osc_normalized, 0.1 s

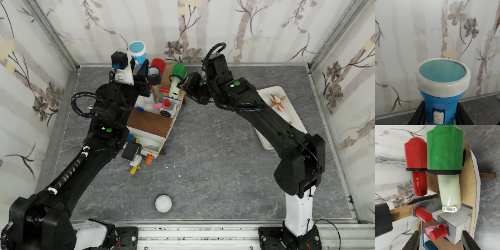R 469 46 203, 45 64 -63, -16 -64 -75, 47. L 463 175 347, 96 -27 6, -27 -96 -1, 37. Camera 2 36 858, 45 0 -89, 0 -100 0

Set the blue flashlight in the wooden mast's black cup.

[0.000, 0.000, 0.000, 0.000, 0.000, 0.000, 0.06, 0.016, -0.008, -0.007, 0.000, 0.000, 0.000, 1.00]
